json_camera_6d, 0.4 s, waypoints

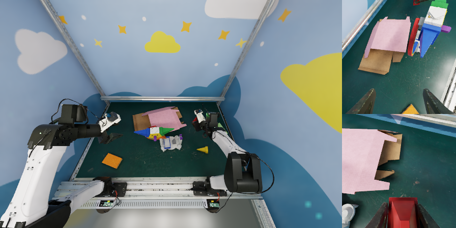R 184 64 807, -35 -14 93, 91 -30 29, 38. L -268 79 542, 55 8 83, 50 76 -40, 66. Camera 800, 2 -63 -78
{"right": {"position": [0.184, 0.064, 0.807], "rotation": [-0.240, -0.942, -0.236, 0.906, -0.305, 0.294], "gripper": 0.038}, "left": {"position": [-0.268, 0.079, 0.542], "rotation": [0.666, -0.640, -0.383, 0.504, 0.764, -0.403], "gripper": 0.066}}

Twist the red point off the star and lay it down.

{"right": {"position": [0.203, 0.094, 0.865], "rotation": [-0.239, -0.936, -0.260, 0.910, -0.309, 0.275], "gripper": 0.032}, "left": {"position": [-0.199, 0.083, 0.525], "rotation": [0.762, -0.546, -0.350, 0.319, 0.786, -0.530], "gripper": 0.066}}
